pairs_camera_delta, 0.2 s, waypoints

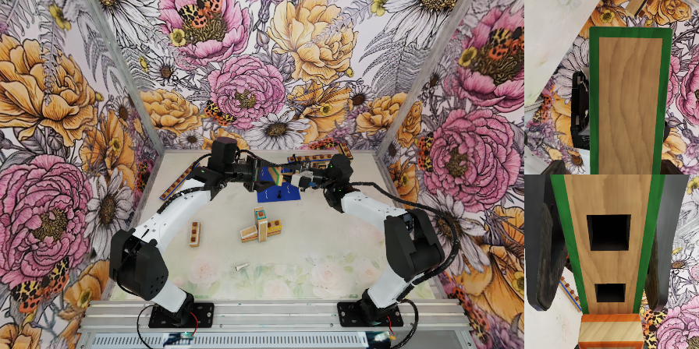R 63 -13 764, -98 -17 7, 15 -95 -27, 30. L 39 0 728, 91 3 40, 14 -96 -24, 54. Camera 866, 1 -64 -77

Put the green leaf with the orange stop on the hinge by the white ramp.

R: position x=+0 y=+0 z=+0 rotation rx=-0.1 ry=+0.0 rz=+0.0 grip=-30 | L: position x=+0 y=-4 z=-4 rotation rx=+1.1 ry=+0.4 rz=+0.2 grip=+1
